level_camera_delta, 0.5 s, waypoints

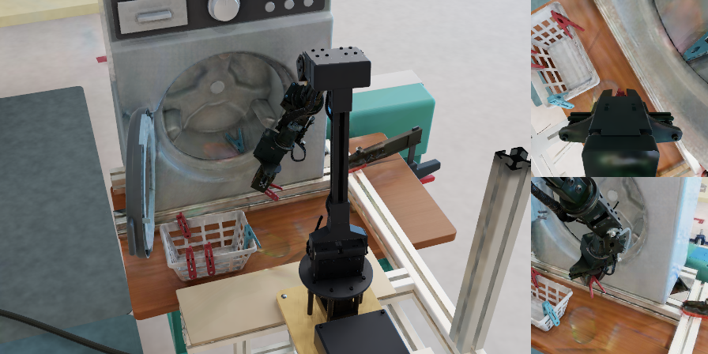R -6 806 974, -40 91 4, 21 5 98, 18. Camera 915, 0 63 77, 100 0 0

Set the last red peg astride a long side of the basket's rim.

R438485468510468559493
